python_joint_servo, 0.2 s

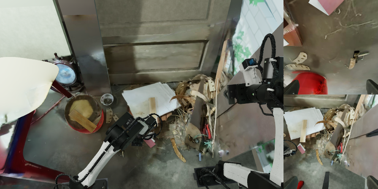R joints -12 78 99 -84 -6 -11, 276 -352 693, 47 0 -88, 1 -100 0, 94. L joints -48 157 84 -24 -15 48, 275 69 156, 11 26 -96, -99 13 -8, 92. Camera 14 31 1307, 43 -3 -90, -10 -99 -2
right.servo_j([-0.218, 1.354, 1.728, -1.472, -0.103, -0.198])
right.gripper.move(0.094)
left.servo_j([-0.837, 2.733, 1.461, -0.417, -0.261, 0.835])
left.gripper.move(0.092)

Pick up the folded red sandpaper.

left.servo_j([-0.909, 2.823, 1.557, -0.381, -0.273, 1.014])
left.gripper.move(0.094)
